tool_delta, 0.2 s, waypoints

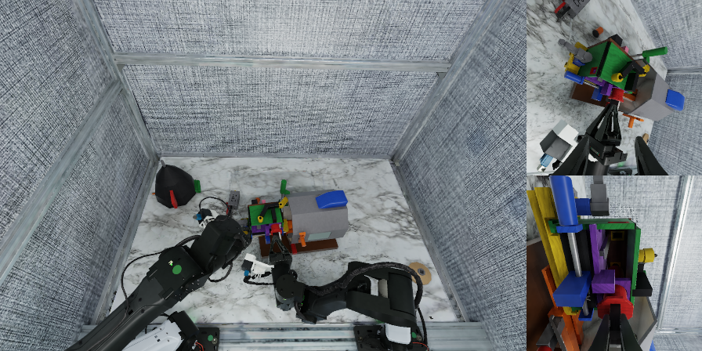R 60 759 350, -13 2 99, 0 -100 2, 10. L -39 642 305, 38 67 64, 61 -70 36, 42. Camera 900, 2 78 63, 100 -3 0

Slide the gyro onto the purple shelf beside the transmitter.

R501499508500500499496 L500500500500500500501
